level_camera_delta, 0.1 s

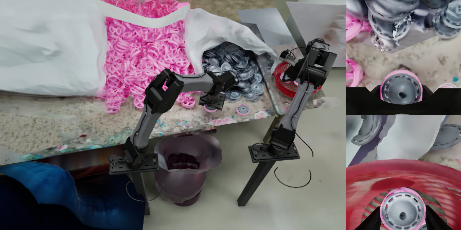R 605 1026 990, -27 93 25, 73 3 69, 64. L 185 1015 789, 9 95 31, 95 2 -31, 64. Camera 1064, 0 81 58, 100 0 0

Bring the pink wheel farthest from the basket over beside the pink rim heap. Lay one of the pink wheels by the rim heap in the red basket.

R504511500500502500489 L503513497500500500489
